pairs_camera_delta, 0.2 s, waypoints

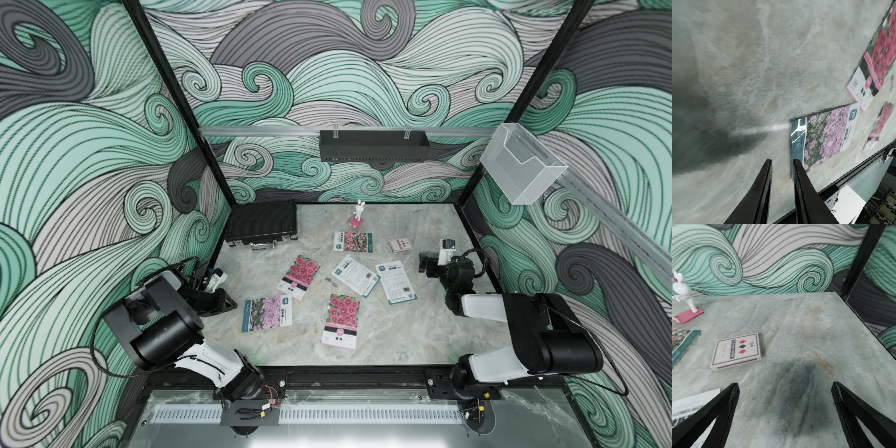R 374 123 831, 4 -43 90, 100 3 -3, 90. L -359 283 749, 46 45 77, 87 -39 -30, 20. Camera 795, 0 -64 -77

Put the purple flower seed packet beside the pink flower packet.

R: position x=+0 y=+0 z=+0 | L: position x=+5 y=+11 z=-13 rotation rx=-4.0 ry=+4.3 rz=-2.1 grip=-1
